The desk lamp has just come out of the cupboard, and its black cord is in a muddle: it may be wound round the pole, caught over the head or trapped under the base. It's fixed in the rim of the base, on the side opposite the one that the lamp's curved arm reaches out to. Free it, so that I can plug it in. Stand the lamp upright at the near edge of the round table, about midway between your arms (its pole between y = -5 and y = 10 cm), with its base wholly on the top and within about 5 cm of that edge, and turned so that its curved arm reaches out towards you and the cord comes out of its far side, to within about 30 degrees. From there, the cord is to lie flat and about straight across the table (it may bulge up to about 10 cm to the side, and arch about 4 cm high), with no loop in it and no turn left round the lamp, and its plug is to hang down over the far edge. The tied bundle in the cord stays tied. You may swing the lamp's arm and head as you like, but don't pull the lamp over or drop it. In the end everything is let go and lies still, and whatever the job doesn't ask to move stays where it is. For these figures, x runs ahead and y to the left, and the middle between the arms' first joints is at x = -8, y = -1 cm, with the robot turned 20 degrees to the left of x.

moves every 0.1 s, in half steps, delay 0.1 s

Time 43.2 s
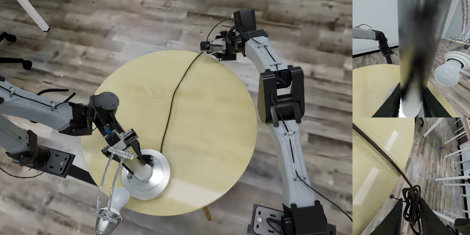C565 R506698412443568546501445583034 L449665288558520421420499441039

L496514501
L496514501
L496512501
L496512501
L496512501
L496512501
L496512501
R500498500500502500517 L496512501503498504540
R500500500500502500517 L496512501503498504540
R500500500500500500514 L502506502499498506523
L509498503497496509500
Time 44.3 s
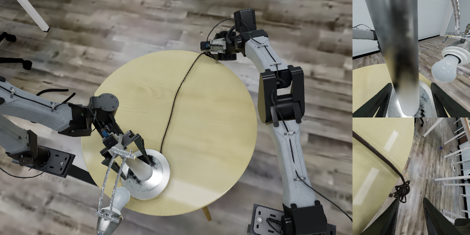C565 R506698412443568547501444583050 L448667288557521421419503442078

L509498503495496509500
L511494504497496507500
R509486493 L501490518499490506500
R520472487 L493484532503486506500
